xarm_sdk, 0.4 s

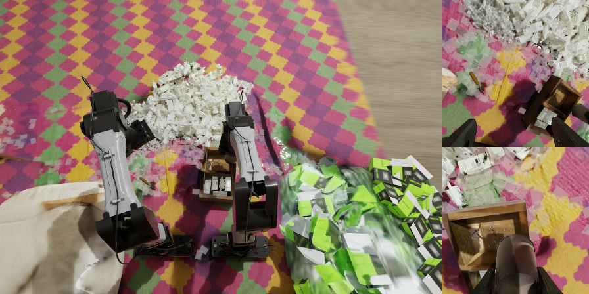R 313 -104 131, 14 1 -99, -19 -98 -3, 42. L 283 199 250, 32 -12 -94, 51 -82 27, 74. Camera -95 -44 969, 46 -2 -89, 1 -100 2
right.set_servo_cartesian([313.2, -103.6, 131.2, -178.1, -8.0, -11.2])
right.set_gripper_position(384)
left.set_servo_cartesian([283.4, 198.6, 250.0, 163.8, -11.6, 35.4])
left.set_gripper_position(684)

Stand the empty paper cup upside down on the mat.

right.set_servo_cartesian([318.9, -189.1, 97.6, -179.7, -8.6, -9.9])
right.set_gripper_position(367)
left.set_servo_cartesian([248.3, 241.6, 270.1, 178.8, -20.7, 14.8])
left.set_gripper_position(693)
